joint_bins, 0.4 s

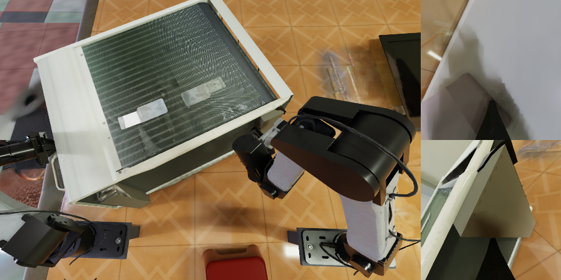R joints 47 130 31 56 43 75, 325 -125 270, 86 -7 -50, -39 -71 -59, 0. L joints 58 159 97 -60 52 6, 292 528 207, 49 -69 -53, 70 -5 71, 0. Camera 54 0 887, 36 2 -93, 3 -100 -1

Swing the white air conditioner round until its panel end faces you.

128 127 128 127 128 128 0 128 127 126 130 128 127 0
